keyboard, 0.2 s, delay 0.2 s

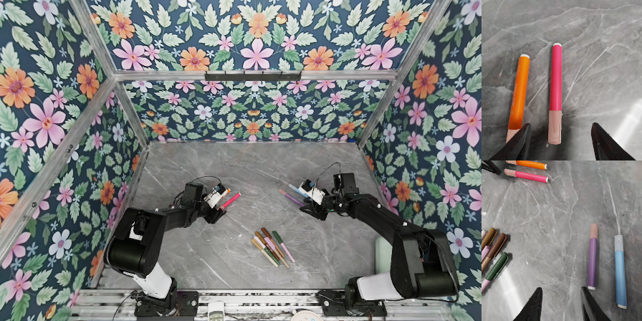R 244 800 431, -61 71 35, 52 2 85, 42. L -98 862 455, 52 72 46, 67 -1 -75, 59. Camera 903, -1 77 64, 100 1 0

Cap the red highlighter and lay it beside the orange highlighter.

L> a15 r7 s14 k1
